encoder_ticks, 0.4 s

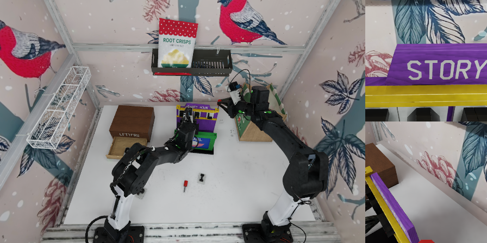R joints 8 101 87 -11 -37 -16, 495 -137 290, 63 70 -34, 74 -67 -2, 16. L joints -41 117 70 38 -32 -5, 491 7 193, 98 -13 -14, -13 -99 1, 32. Camera -128 72 919, 63 -3 -78, -2 -100 2
2139,3195,3034,1922,1623,1867,16,1580,3377,2847,2485,1683,1989,32

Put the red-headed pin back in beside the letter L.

2138,3189,3033,1937,1619,1870,0,1580,3377,2847,2485,1683,1989,31
